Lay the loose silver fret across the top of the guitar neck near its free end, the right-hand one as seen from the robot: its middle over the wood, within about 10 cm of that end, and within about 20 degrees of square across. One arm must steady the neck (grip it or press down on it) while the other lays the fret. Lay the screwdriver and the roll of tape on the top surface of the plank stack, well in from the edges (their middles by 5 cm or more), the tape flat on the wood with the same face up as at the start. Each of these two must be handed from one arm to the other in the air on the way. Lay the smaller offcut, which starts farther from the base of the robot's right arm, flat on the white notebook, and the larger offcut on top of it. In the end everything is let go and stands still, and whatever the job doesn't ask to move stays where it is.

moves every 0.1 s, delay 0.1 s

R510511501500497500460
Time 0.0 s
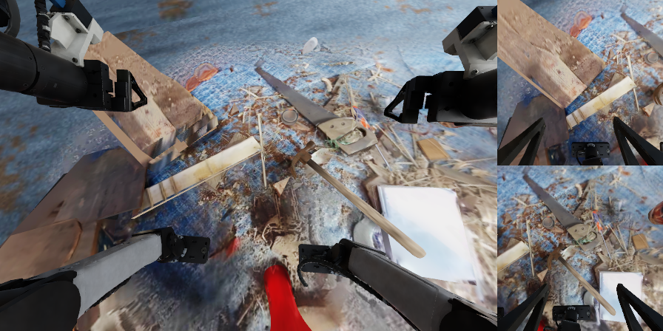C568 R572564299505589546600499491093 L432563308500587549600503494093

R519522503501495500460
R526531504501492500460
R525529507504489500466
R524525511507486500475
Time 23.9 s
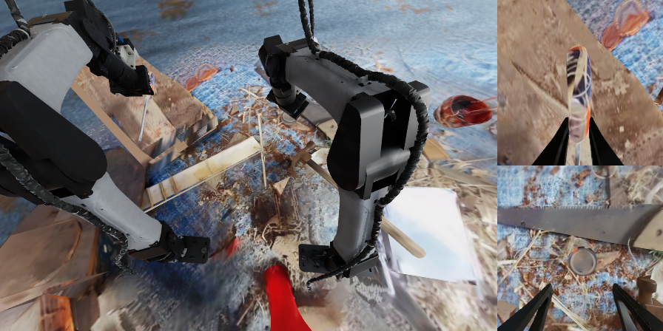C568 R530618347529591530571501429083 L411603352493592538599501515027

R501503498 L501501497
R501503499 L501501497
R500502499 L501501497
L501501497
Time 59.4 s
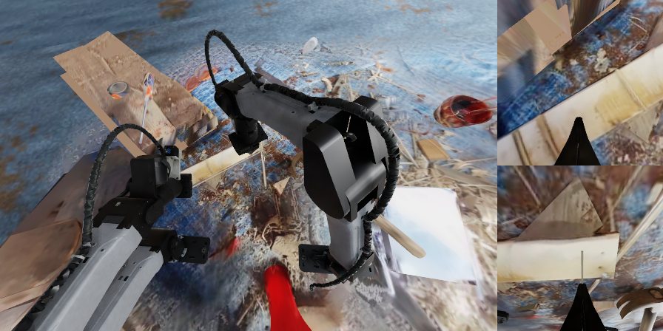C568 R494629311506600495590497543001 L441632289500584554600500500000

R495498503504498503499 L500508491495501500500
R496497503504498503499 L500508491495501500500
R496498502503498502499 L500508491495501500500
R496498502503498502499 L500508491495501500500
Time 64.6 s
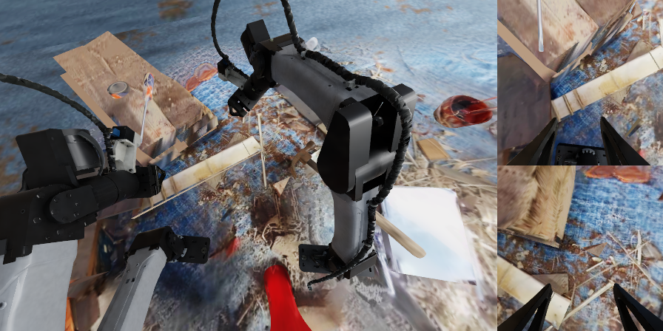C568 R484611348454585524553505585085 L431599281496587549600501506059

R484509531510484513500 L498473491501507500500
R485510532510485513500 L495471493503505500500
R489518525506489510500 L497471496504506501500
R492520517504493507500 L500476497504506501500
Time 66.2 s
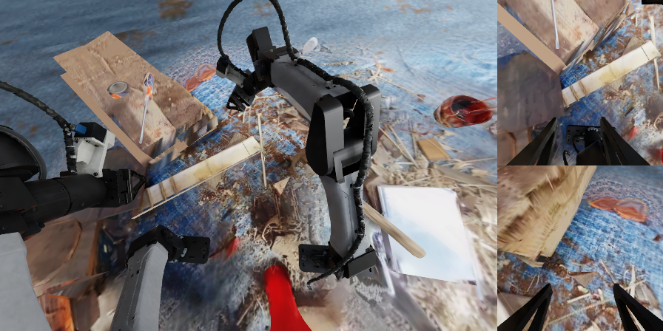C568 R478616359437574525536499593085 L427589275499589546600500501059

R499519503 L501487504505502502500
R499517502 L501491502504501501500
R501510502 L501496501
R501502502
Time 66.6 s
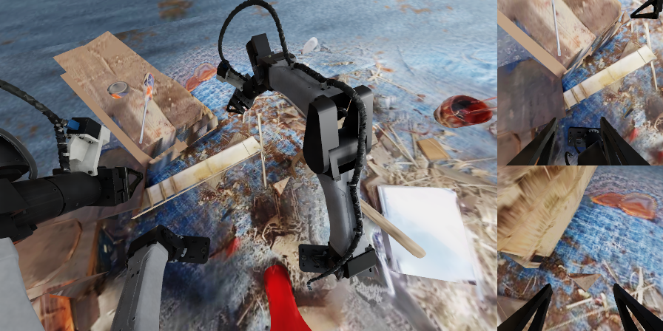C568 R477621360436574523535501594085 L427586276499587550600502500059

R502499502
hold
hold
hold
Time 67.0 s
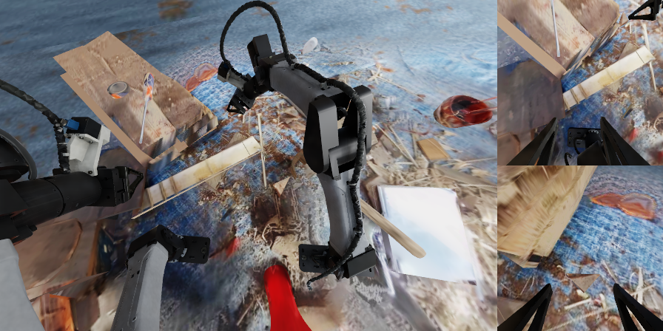C568 R478621360436573523534501594085 L428586276499586550600501499059

hold
R495511502500501500500
R492519505
R490526506499502500500
R493523505
R491516504
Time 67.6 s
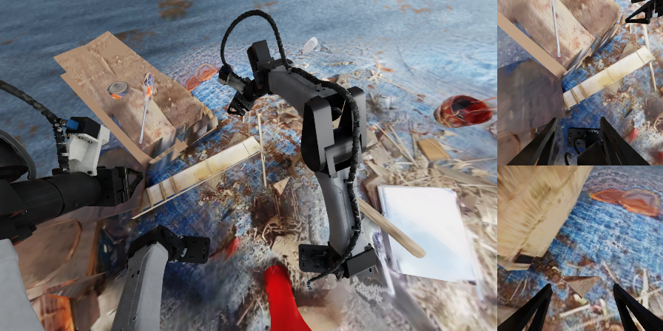C568 R477626362436573523535501594085 L428586276499586550600501500059

R490509504
R489506504
R489507503
R490508503
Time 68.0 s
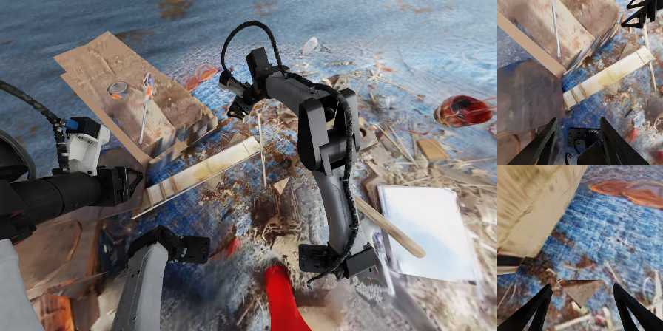C568 R476631362435573523535502593085 L428586276499586550600501500059

R490507503
R491507503
R491505504
R491502504
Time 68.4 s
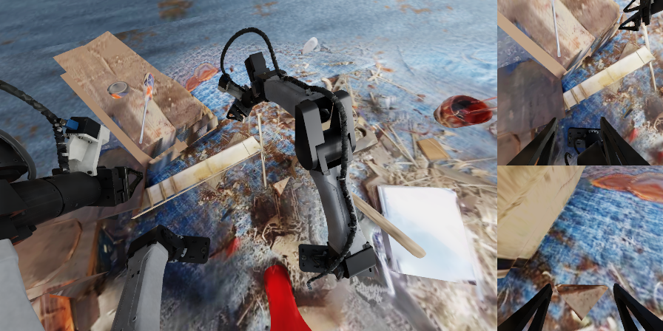C568 R475634362435573522535503594085 L428586276499586550600501500059

R492500504
R493499503
R494499502
R494499502
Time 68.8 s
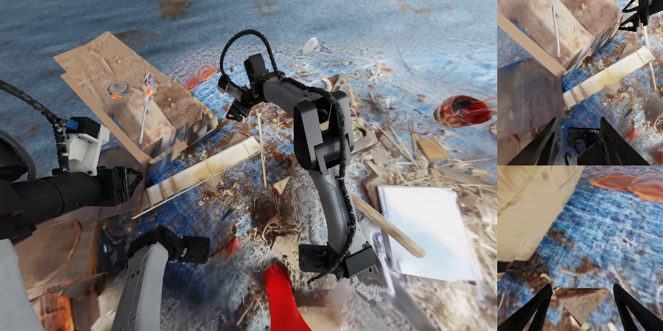C568 R474635363435573523535502594085 L428586276499586550600501500059

R494499502
R495499502
R498499501501502499460
R501499501501502499460
R502499501501501500460
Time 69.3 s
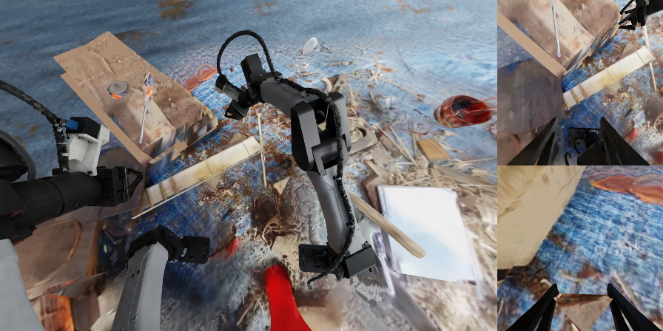C568 R472635363436573524536501593068 L428586276499586550600501500059

R502499500500500500460
R502499499500500500460
R502499499
R502499499
R502499499
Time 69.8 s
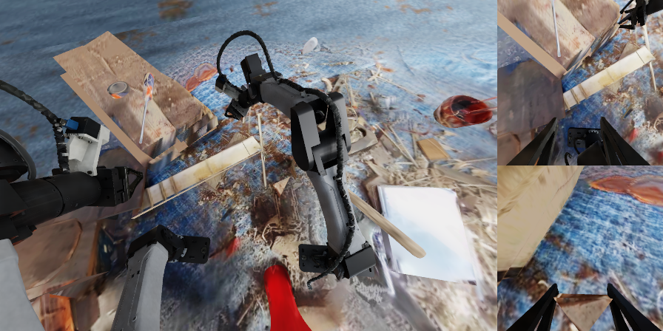C568 R472635364436573525537501593068 L428586276499586550600501500059

R502499498
R502499498
R502499499
R502499499
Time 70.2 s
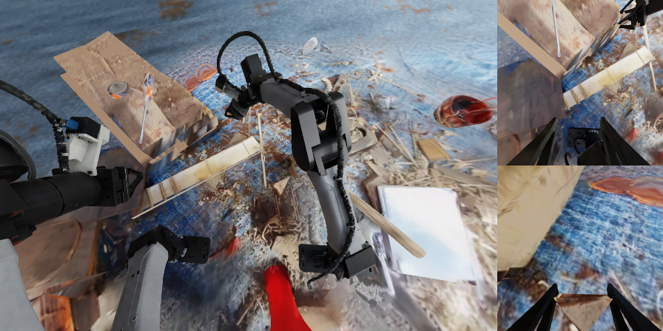C568 R472635364436572525537500593068 L428586276499586550600501500059

R501499498
R501499498
R501499498
R501499498
R501499498
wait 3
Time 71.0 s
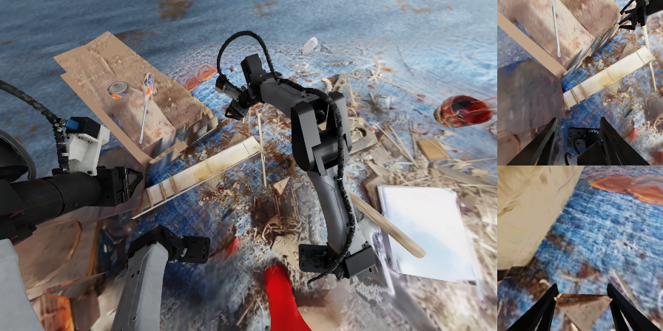C568 R473635363436573524537501593068 L428586276499586550600501500059

hold
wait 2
R502485500
R504471499
R514465492501502500490
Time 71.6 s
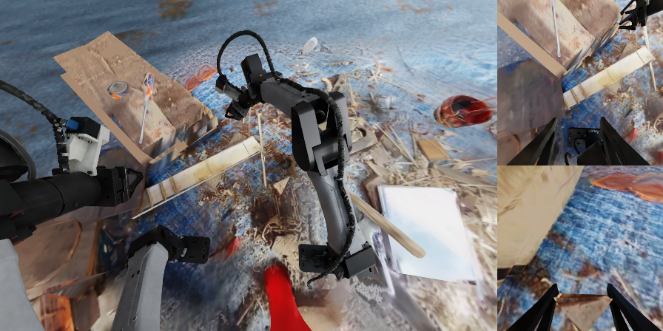C568 R473635362437574523537503593068 L428586276499586550600501500059

R523458490504503501490
R526458492506504502490
R530466494507506502490
R531478493508507502490
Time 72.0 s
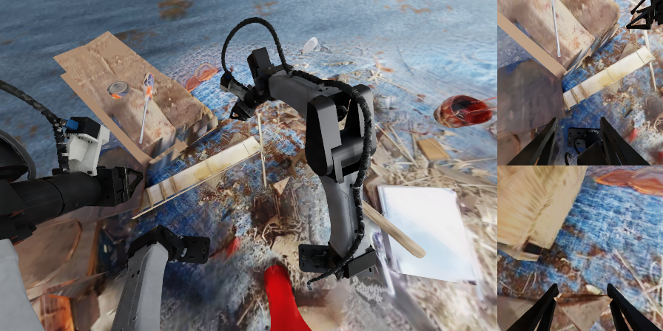C568 R480626355439576522539506592068 L428586276499586550600501500059

R534487489507507501490
R523487498508505502490
R522482502510506503490
R524480500510506503490
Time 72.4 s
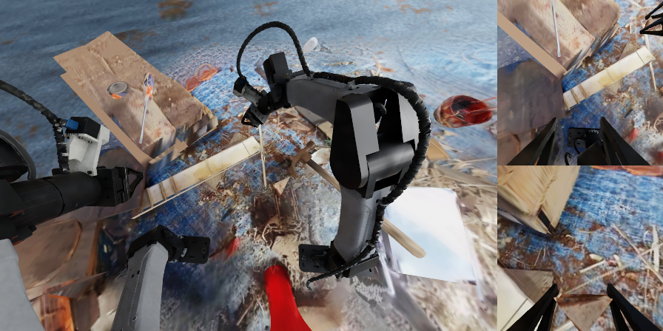C568 R491625347442578524545506589068 L428586276499586550600501500059

R531482492509507502490
R523481500509506503490
R524481501509506502490
R525484498509506502490
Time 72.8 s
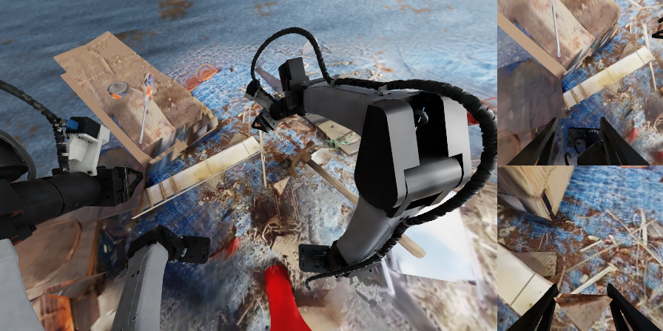C568 R501623342444577529550504586068 L428586276499586550600501500059

R532487490507507501490
R525486497508506502490
R524484499509506502490
R526485497509506501490
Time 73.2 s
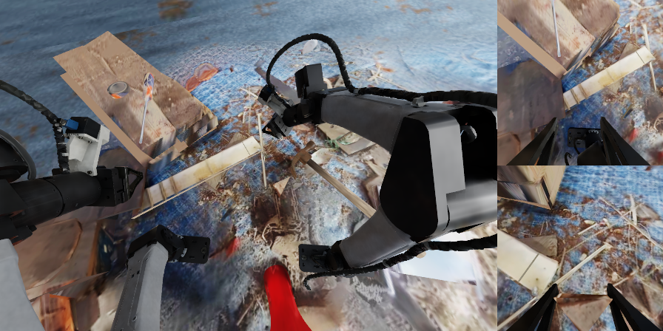C568 R510622335446577533556504583068 L428586276499586550600501500059

R532487490507507501490
R525486497508505501490
R525486497508505500490
R527488494508504500490
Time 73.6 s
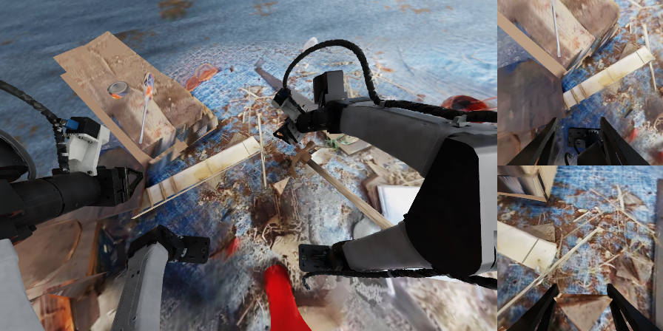C568 R520620330449577538562503578068 L428586276499586550600501500059

R533490488507505500490
R526489495507504500490
R524489493506504500490
R525491489505503500490
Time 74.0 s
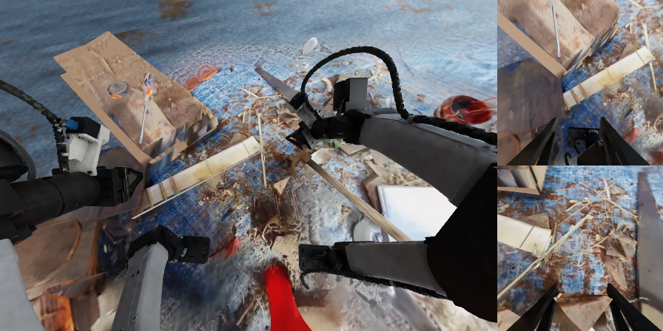C568 R530618325453577543568500574068 L428586276499586550600501500059

R531492482504504500490
R525492489505503501490
R523491488505502501490
R524493486504502501490
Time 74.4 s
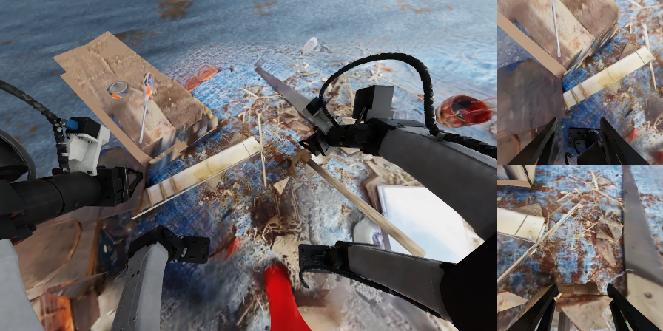C568 R540617319458577548573498568068 L428586276499586550600501500059

R529492481504503501490
R522492488504502501490
R520493487504501501490
R523494485503501502490
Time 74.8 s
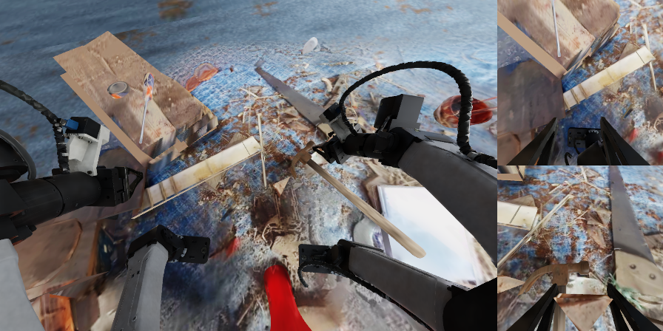C568 R550615313462577551577496563068 L428586276499586550600501500059

R530494480503503502490
R522493486504501501490
R519493485504500501490
R521494483504500501490
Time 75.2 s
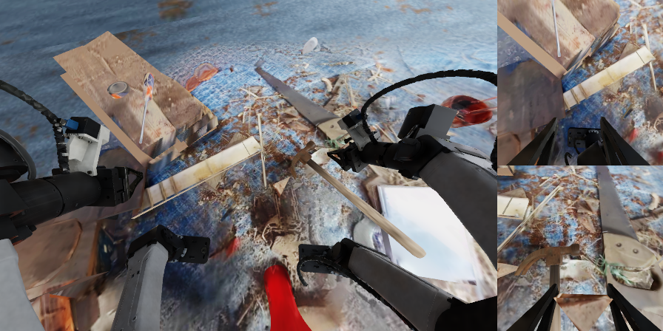C568 R560614307466577554581495558068 L428586276499586550600501500059

R529494480503502501490
R521494486503501501490
R519494486504500501490
R523492485505500501490
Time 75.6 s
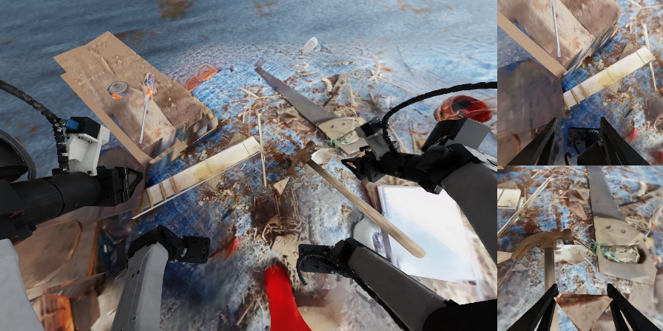C568 R570614300470578555585496553068 L428586276499586550600501500059

R531490482505502501490
R522490489505500500490
R522488491505499500490
R525488489505500500490
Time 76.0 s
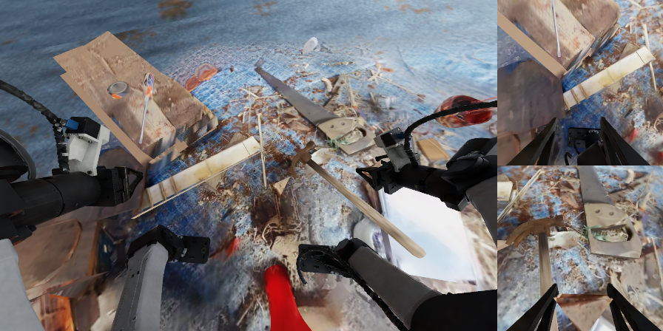C568 R579613292473578557587495548068 L428586276499586550600501500059

R534488485505503500490
R525491490505501500490
R524492490505500500490
R527492488505500500490
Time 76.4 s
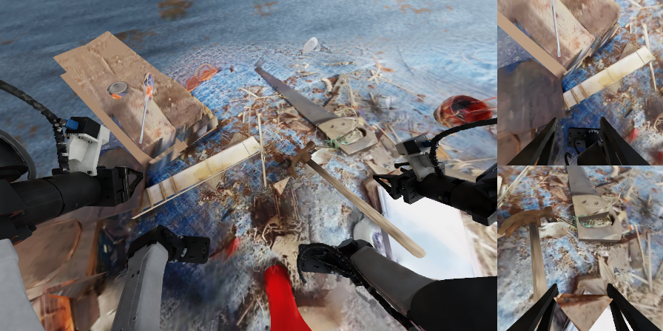C568 R589611286478578559590494543068 L428586276499586550600501500059

R535490485505503500490
R527491491505501500490
R525492490505501500490
R528492488505501500490
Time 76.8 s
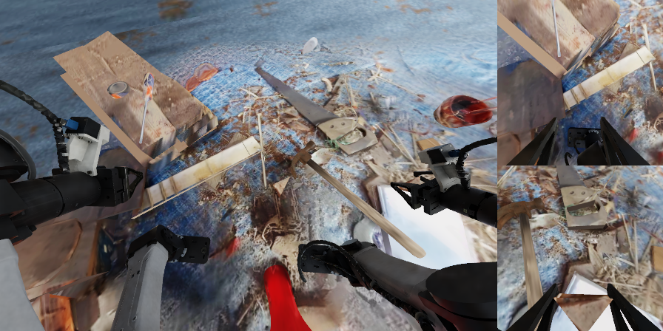C568 R598610280482578560592492538068 L428586276499586550600501500059

R536491483505504500490
R528492489505502500490
R526493489505502500490
R528494488504502501490
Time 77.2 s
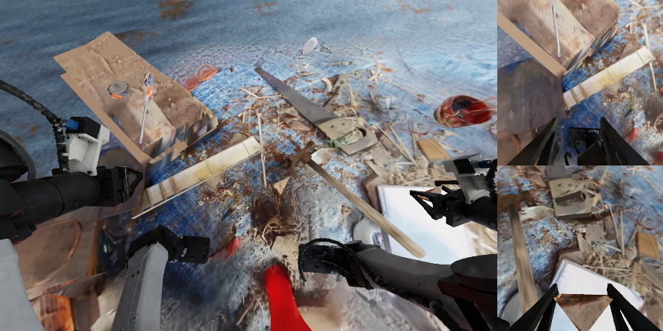C568 R608609274486578561594491532068 L428586276499586550600501500059

R536493483504504501490
R529495488504503500490
R518511494504501501490
R510523499504500501490
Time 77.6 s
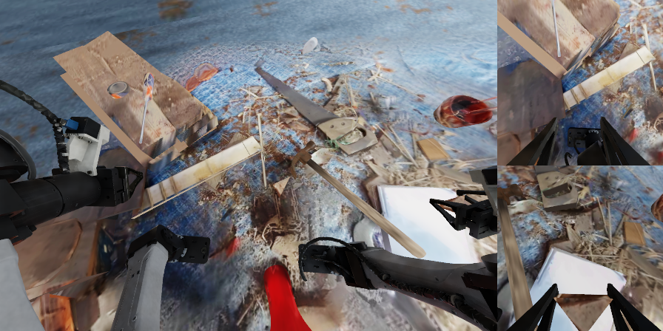C568 R617608268490578562596490527068 L428586276499586550600501500059

R510531500504500501490
R510530501504501501490
R511525502505501499490
R510520504505500498490
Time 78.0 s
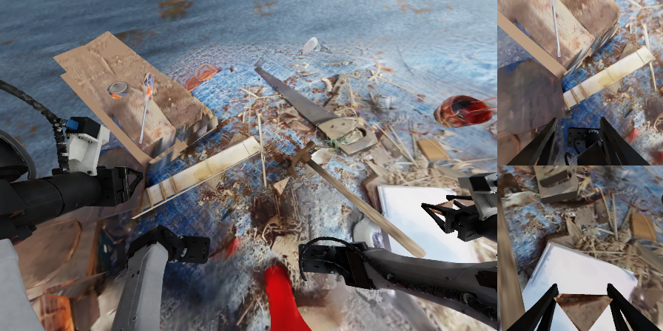C568 R618616266488578562596493527068 L428586276499586550600501500059

R507518504505500499490
R507515505504500499490
R506514505504500499490
R505513505504500500490
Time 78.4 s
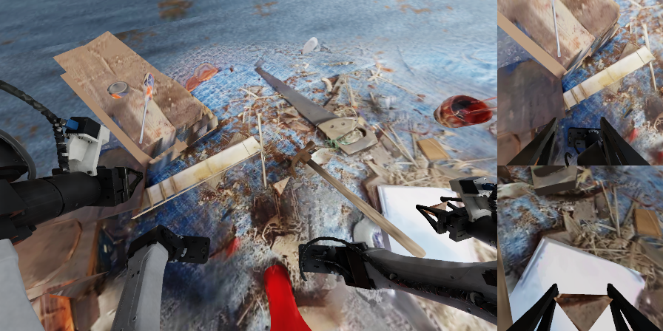C568 R619620266489577562596491528068 L428586276499586550600501500059

R504513505504500501490
R504513504504500501490
R503511504504500501490
R503508504504500501490
